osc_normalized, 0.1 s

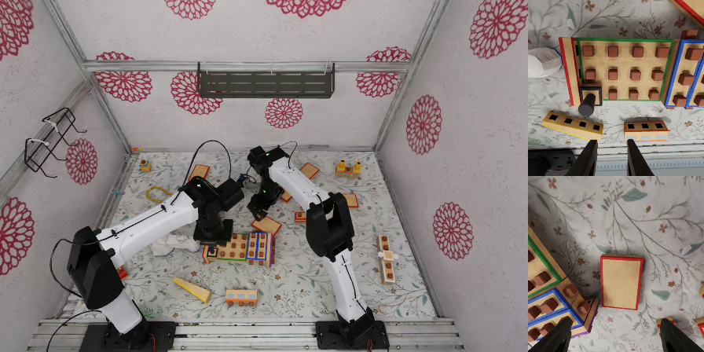R 362 -55 106, -5 14 -99, 84 -53 -12, 82. L 221 82 147, 1 -1 -100, -6 -100 1, 28. Camera -130 -65 890, 63 1 -77, 0 -100 -1

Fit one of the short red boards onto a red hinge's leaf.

[0.004, 0.003, -0.029, -0.004, 0.009, -0.001, -0.80, 0.000, 0.000, 0.000, 0.000, 0.000, 0.000, 0.40]
